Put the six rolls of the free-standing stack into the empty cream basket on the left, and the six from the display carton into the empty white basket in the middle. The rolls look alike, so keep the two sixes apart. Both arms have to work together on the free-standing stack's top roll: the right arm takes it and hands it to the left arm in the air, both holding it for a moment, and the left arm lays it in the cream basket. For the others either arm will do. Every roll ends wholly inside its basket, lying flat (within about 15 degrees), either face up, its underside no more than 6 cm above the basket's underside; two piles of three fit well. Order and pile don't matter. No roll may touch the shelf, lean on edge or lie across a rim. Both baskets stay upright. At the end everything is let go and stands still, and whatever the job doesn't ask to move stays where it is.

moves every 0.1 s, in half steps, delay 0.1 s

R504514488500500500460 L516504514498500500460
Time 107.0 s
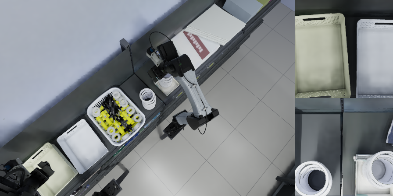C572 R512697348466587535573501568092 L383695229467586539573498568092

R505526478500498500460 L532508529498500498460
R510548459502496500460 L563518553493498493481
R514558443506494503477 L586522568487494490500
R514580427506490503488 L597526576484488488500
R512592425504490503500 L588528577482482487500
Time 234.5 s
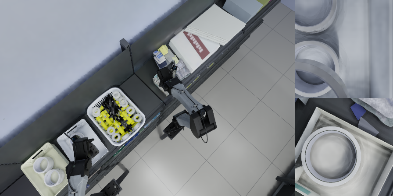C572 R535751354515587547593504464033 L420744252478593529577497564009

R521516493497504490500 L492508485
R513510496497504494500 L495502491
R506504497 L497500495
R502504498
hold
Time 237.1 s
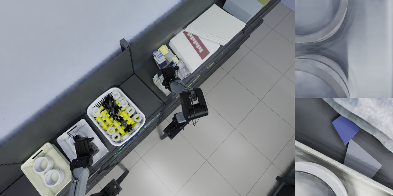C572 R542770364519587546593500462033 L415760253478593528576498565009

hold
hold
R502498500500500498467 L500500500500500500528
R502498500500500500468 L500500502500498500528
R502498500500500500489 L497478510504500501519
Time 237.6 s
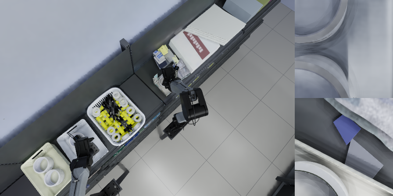C572 R542770364519587546593500462008 L415760253478593528576499565035

R500498500500500500493 L495456520510498503500
R503480506508500501493 L498418526512498500500
R504462513514500504493 L502382533517498496500
R511430508514500504493 L515372553531498482500
R514404500512500504493 L529378567543498468500
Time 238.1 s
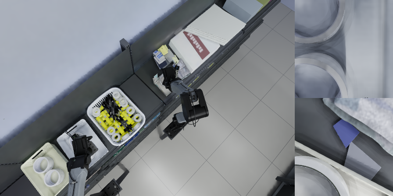C572 R543767364518586547593501462008 L416748257479593531576495564035

R509380493506492513493 L541400570544498456500
R500356502507482525493 L549414569543498449500
R461366493504470541493 L554420574546498446500
R422388481501458555493 L556420578546498444500
R384420466495452564493 L556426576544498443500
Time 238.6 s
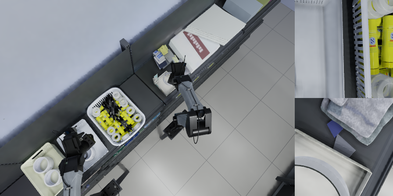C572 R544747357503591542594512469008 L423735271503583556569458559035

R364436459495452568493 L556434576542498441500
R350442457496452572493 L554440574540498441500
R343442454496452572493 L553450568537500438500
R337444449494452574493 L552464560533500438516
R336448447492454576493 L553478554529502437516
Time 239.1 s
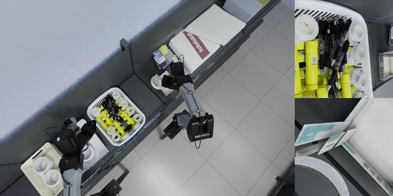C572 R519740348456585531588547494008 L430720289524553581551422536043

R337454439488456575493 L554484550525504437508
R343464426480456572493 L552486546523504439500
R346466418474456569493 L555490542518506440500
R350468415469456566493 L553494540516506444500
R362470414466458560493 L549498541516506446500
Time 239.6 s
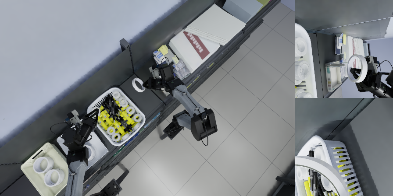C572 R487732341417554513555581519008 L437713302536518591524403509051

R377476414463460551493 L545500542514506445500
R392480419464462543493 L544504544514506445500
R403484424465464538493 L542504546514504445500
R422488433466472524493 L547506555511502451500
R437494441468480512493 L548500565506500456500
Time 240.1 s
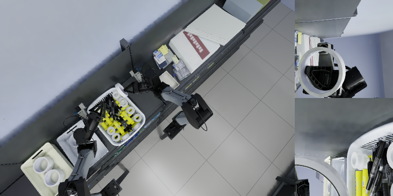C572 R463727330403522488519596521008 L446711311542487590496401488051

R463496459475488503493 L543482567504498470500
R483496475484494500493 L538464560505496480500
R493494489490496501493 L530458547506494489500
R495492491494496501493 L529468542503494492500
R495494491 L516482530501496494500
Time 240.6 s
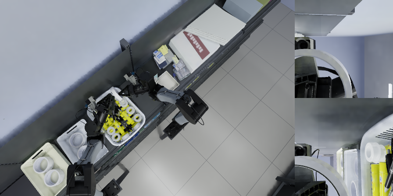C572 R460727326403519483517598513008 L455709321541481589485402486051

R495494491 L507488521
R495494491 L502490512
R495492493 L503488510
R496492497 L503488510
R498492500 L503488510
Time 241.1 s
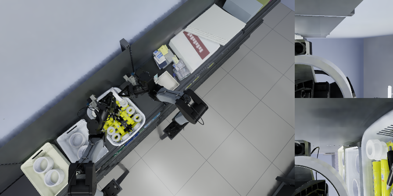C572 R459727324404519480517598511008 L455708323540481590484402486051

R498492502 L503490508
R498492502 L503496505
R497492504
R497494504
R498496502
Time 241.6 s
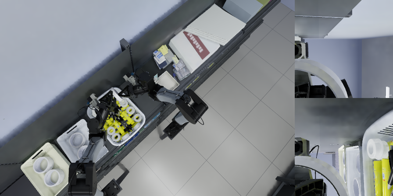C572 R459726325404519480517598511008 L456707324539480590483403486051

hold
hold
L500498500500500502460
L500500500500500502460
L500498500502500500470
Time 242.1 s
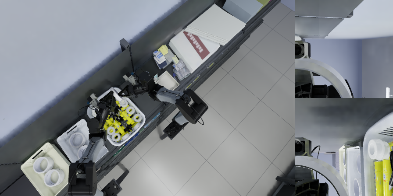C572 R459726325404519480517598511008 L456707324539481590483402487012

L500496498502500500488
L500498498500500500491
L502498498500500500491
R500498502504502501523 L502498498500500500491
R500498502504502501523
R514494516504502501516 L488504484
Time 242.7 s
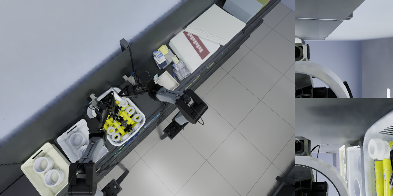C572 R459726324404519480517598512030 L455707324538480590483402486009

R530490528 L474508470
R546476535505500495500 L452518449488502513492
R556460532509498493500 L435524432479502523492
R549440523523496493540 L432504424477504537492
R544438518531494492540 L446490426477508549492
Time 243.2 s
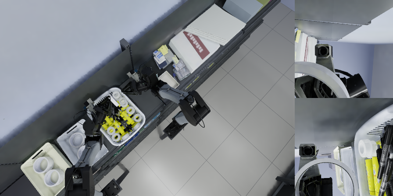C572 R466724330406528482527596509050 L446716318538499593489401504009

R543440514538492489540 L457494428476512555492
R542442518540494487523 L459498434480514558492
R546436520547494482512 L452492441483514562492
R549432523549496479500 L447484446485514565492
R547434525547498482500 L441482445485516567492
